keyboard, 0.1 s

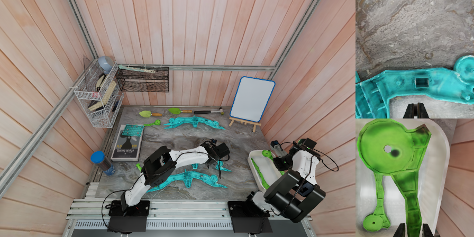R 558 757 318, 16 96 24, 96 -20 19, 15. L 188 818 378, 14 91 39, 93 2 -38, 4. Camera 886, 1 76 65, 100 -1 0

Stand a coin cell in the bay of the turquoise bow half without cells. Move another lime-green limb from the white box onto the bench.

R> x15 L> d1 f3 s1 x3
